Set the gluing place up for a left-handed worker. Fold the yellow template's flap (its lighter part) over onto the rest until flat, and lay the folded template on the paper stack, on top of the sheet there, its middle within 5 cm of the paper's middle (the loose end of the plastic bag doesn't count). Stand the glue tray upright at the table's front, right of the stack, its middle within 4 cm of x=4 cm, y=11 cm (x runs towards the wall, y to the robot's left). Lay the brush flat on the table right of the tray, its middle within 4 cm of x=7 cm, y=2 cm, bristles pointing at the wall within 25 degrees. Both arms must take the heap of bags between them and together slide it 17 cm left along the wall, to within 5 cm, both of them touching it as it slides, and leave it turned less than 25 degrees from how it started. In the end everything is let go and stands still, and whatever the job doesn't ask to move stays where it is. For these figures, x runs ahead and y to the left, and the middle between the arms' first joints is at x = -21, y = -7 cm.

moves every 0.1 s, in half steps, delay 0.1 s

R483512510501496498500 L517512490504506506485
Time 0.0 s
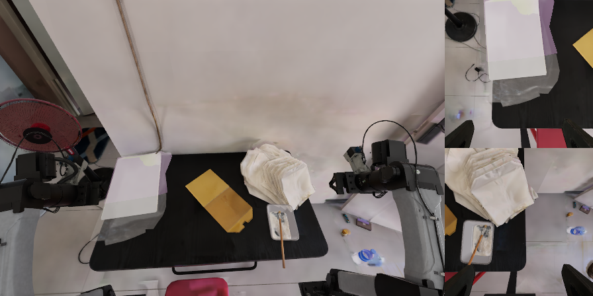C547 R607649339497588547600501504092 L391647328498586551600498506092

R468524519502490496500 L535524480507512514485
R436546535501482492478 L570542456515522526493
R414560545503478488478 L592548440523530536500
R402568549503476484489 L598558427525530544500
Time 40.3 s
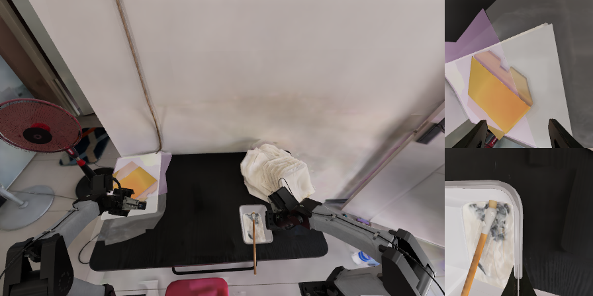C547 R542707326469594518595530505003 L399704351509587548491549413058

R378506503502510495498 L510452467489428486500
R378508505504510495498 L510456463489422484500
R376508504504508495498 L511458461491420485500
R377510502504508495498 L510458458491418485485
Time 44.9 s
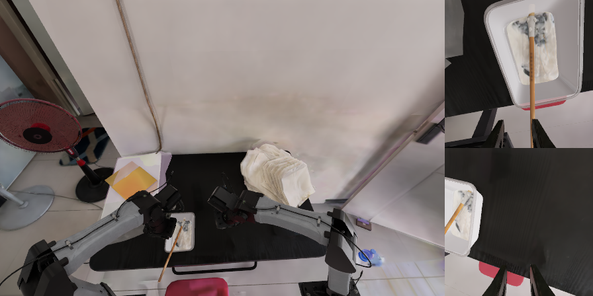C547 R502691325472593524593520531025 L447698313502600502599498485030

R531464503505482504500 L509540495493496506500
R518472499502488505500 L501536492493496506500
R514474498501492507500 L500532491493498506500
R510470498500494509500 L496530489493500506500
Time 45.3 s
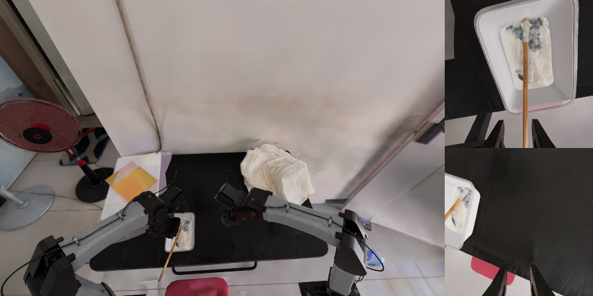C547 R505691326472593524591518537025 L449700314503600502599498486030

R507468499500496509500 L494530489493500506500
R507466499500496509500 L494530489493500506500
R506466501500498509500 L494530489493500506500
R506472501500498509500 L496524489493500506500
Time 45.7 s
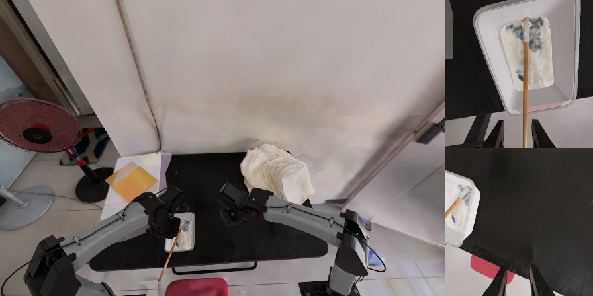C547 R506689326469592524590520538025 L449701313502600501599498487030

R505486498 L498516495
R503498497 L499508497
R499504497
hold
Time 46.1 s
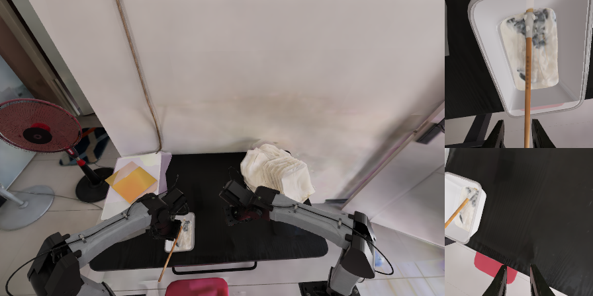C547 R506686325467591523589523539025 L448703312500600499599500487030

hold
R499504502
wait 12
R521506512501498498492 L513518506500502500500
R543508521503498497492 L525536509500506500500
R585510540505494498495 L520550504
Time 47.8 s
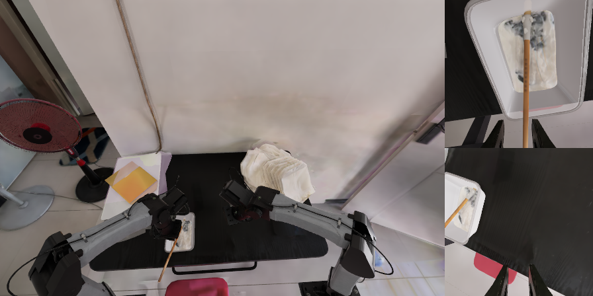C547 R509690327469592523590521538019 L451706314501600500599499485030

R611496551510490502500 L509552500
R625484557514486504500 L501548498
R625484557515480505500 L499548497
R623492552514476502500 L497538497
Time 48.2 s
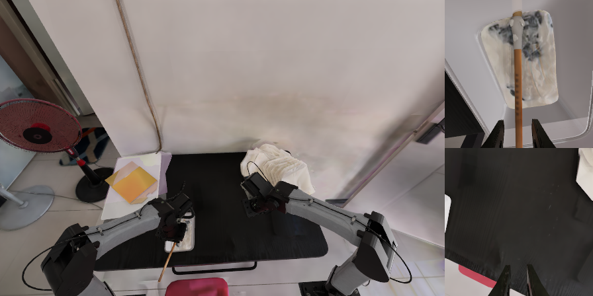C547 R530692339470591527591518537018 L452715314501600500599499484030

R622498551513474501500 L497528497
R619498552513474501488 L499514497
R616496553514472502488 L500506500
R615496553514472502500
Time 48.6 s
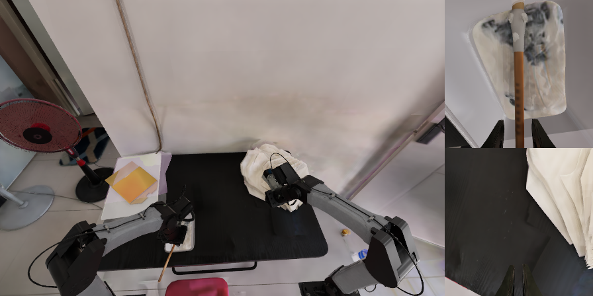C547 R554695350470591529590516541003 L452719314500600499599500484030

R613496552515470500500
R612496554515470500500
R610504557514470502500
R610504564514470502500 L500500500500498500470
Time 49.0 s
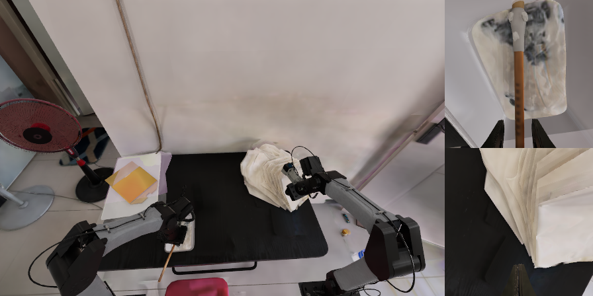C547 R578697359470590532587513547003 L452719314500600499599500484030

R609494570516470503500 L502498501500498500470
R604488572519470502500 L501474503517500496490
R600490575519470502500 L501450503533500495493
R588490574517472501500 L498424504550500491493
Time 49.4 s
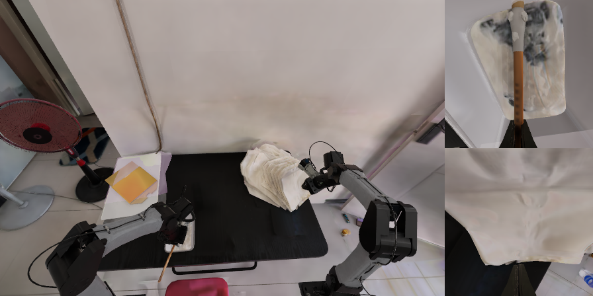C547 R599700370467589533584511553003 L453718313501600503599499483007

R578490576517474501500 L497404512561496490493
R573488602522476501500 L505414528558490493493
R574488629524480500500 L513430536549486498493
R551494636524482500500 L533462554531478503493
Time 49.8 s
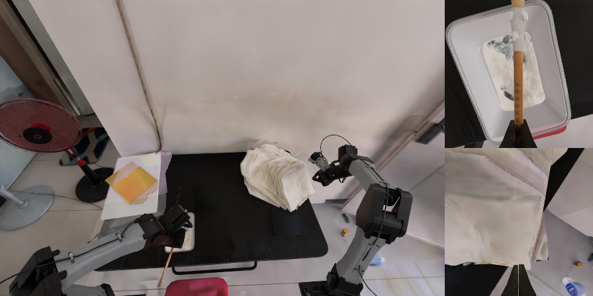C547 R615701386466587537579505561003 L456706314508595529598497483007

R527498628522484501500 L554474570521474503493
R492510584516488503500 L578480587515470500493
R470520544511492505500 L586482588514470498493
R465516515507494505500 L586482584512470497493
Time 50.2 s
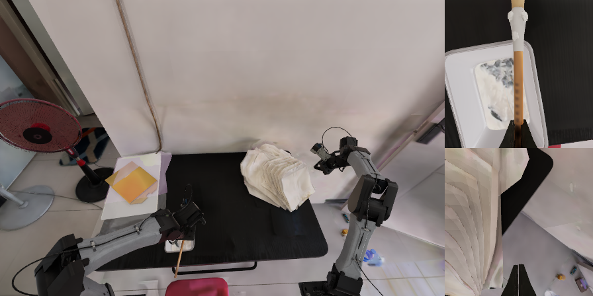C547 R621705402467583544577497564003 L469707325502594535600500496007

R459520499499494506500 L583484580510470498493
R461508498499494508500 L566498568510474498493
R469496502499496506500 L553512558510478498493
R474492504501498507500 L531532540509484500493
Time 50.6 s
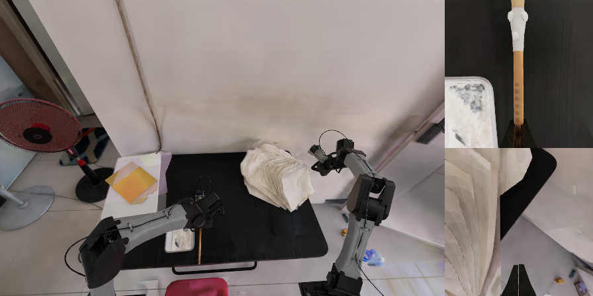C547 R619708402466584543576498565003 L479710333498594535600500506007

R475492502501498507500 L521542531509490500493
R475492502499498506500 L512548523509494500493
R475490502499498506500 L502554514507496503493
R478490501 L489548504504498506493
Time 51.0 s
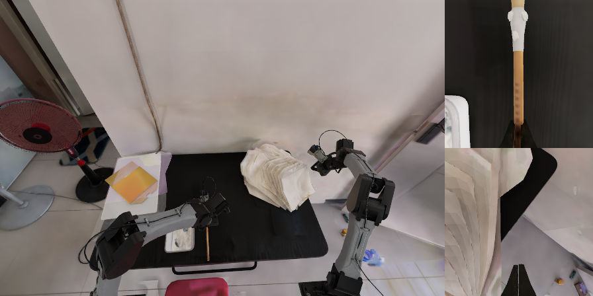C547 R618708402465583543576499565003 L483719337500593538599496510007

R487492501 L487538501503498508493
R494492499 L489516504504498506493
R500492500 L492502508505498504493
R502492501 L492500508505498504493
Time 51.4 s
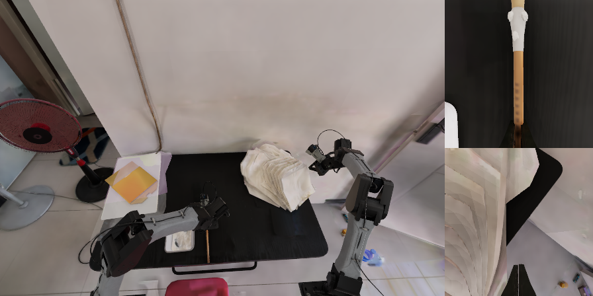C547 R616708402463583542576501565003 L482724336498593537599498510007

R501492503 L492500508505498504493
R501492503 L492500508505498504493
R501492503 L492500508505500504493
R501492503 L493500506
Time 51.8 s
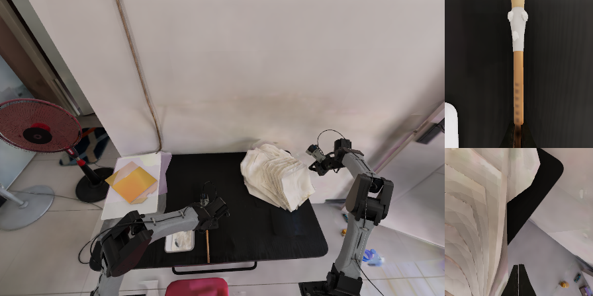C547 R616708402463583542576501565003 L482723337498593538599498510007

R501492503 L494500504
R501494503 L495500502
R501494503
R501494503
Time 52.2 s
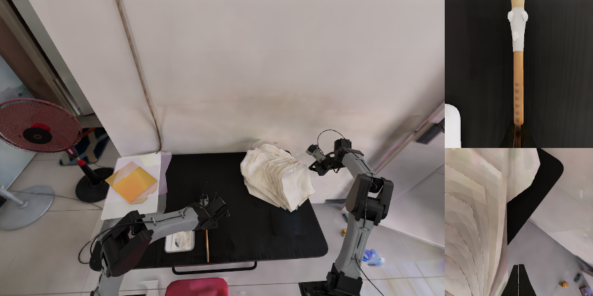C547 R616708402463583542576501565003 L481724337497592539599499511007

R501494503
R501494503
R501494503
R501494503
R501494503
R501494503
R501494503
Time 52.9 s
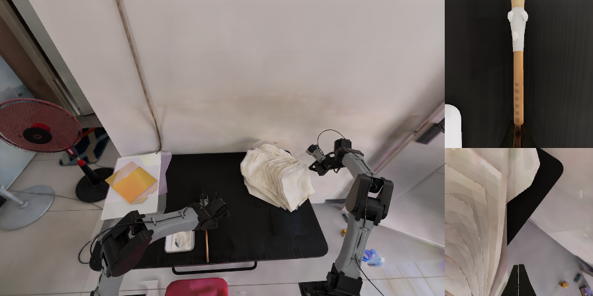C547 R616707402463583542576501565003 L481724337497592539599499510007

R501496503
hold
hold
hold
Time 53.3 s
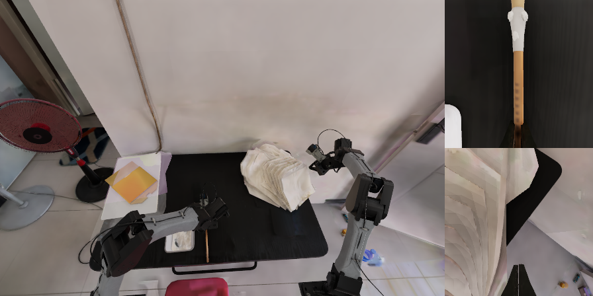C547 R616707402463583542576500565003 L481724337497592539599499510007

hold
L501512498
L503526499500498500493
L499524497
L497520497
L497510497
